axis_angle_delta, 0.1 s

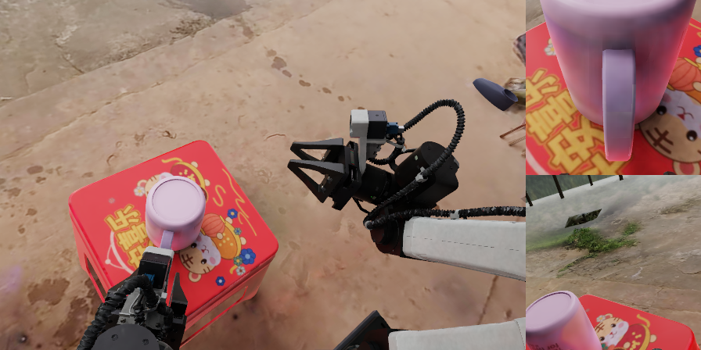R 322 -273 166, 76 65 -2, 62 -74 -26, 39. L 286 -27 52, 64 -57 -51, -66 -75 1, 49. Camera 202 13 544, 26 -48 -84, -55 -79 28

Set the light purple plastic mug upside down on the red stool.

right position: 0.0 0.0 0.0; gripper: 4.0
left position: -1.9 1.4 1.7; rotation: 0.83 0.30 -0.48 1.2; gripper: 5.0
